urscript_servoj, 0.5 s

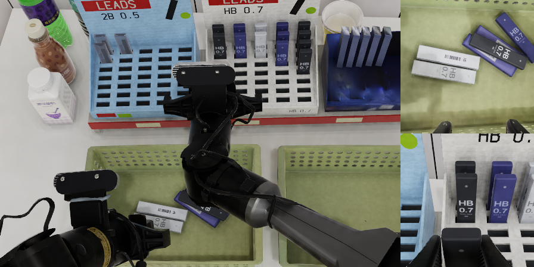R joints 57 129 -109 -74 51 92, 449 93 169, 91 7 -40, 7 -100 0, 19. L joints -54 55 -48 19 62 -62, 192 177 182, 45 -16 -88, 5 -98 20, 30. Camera -3 -3 879, 44 14 -89, 10 -99 -10
servoj([0.9907, 2.2436, -1.8980, -1.2958, 0.8934, 1.5990]) # right
rq_move(206) # right
servoj([-0.9436, 0.9677, -0.8418, 0.3364, 1.0882, -1.0835]) # left
rq_move(179) # left

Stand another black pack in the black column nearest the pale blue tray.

servoj([0.9460, 2.3266, -2.0583, -1.2307, 0.8840, 1.4894]) # right
rq_move(235) # right
rq_move(177) # left
